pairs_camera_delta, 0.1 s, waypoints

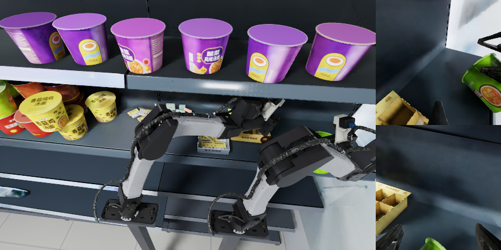R 488 11 716, -13 -67 73, 97 -22 -4, 92. L 338 -23 754, 90 -10 43, 39 65 -65, 0. Camera 657, 0 -71 -70

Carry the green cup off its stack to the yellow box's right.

R: position x=+28 y=+21 z=+24 rotation rx=-4.0 ry=+0.0 rz=+9.9 grip=+1 | L: position x=-2 y=-6 z=-17 rotation rx=+0.7 ry=+2.0 rz=-0.3
